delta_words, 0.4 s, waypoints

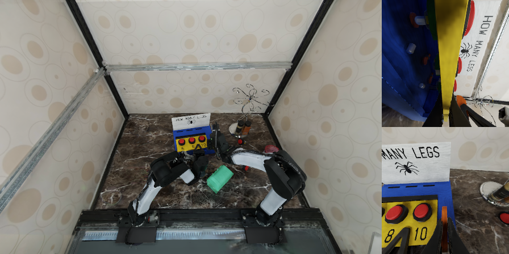R 125 743 542, -12 52 84, 99 2 13, 9. L 39 794 516, -1 9 100, -2 -100 9, 8. Camera 883, -1 76 65, 100 1 0

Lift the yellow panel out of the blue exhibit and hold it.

R up 2 away 2 tipaway 0 open 22 L near 2 tipaway 0 close 8
